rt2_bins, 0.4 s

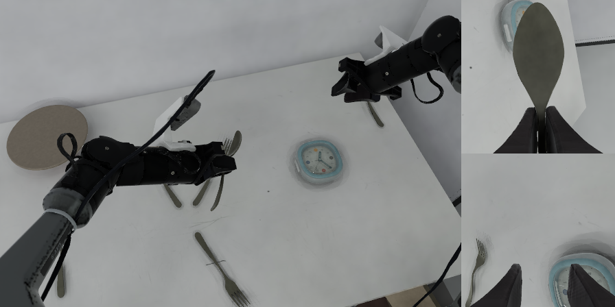R 456 -301 168, 37 42 -83, -26 -81 -52, 28. L 341 -32 186, 11 -83 -55, -20 -56 80, 5. Camera 13 44 770, 51 -13 -85, -25 -97 0

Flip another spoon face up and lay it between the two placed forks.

0 147 99 106 97 128 147 178 126 124 118 141 104 103 255
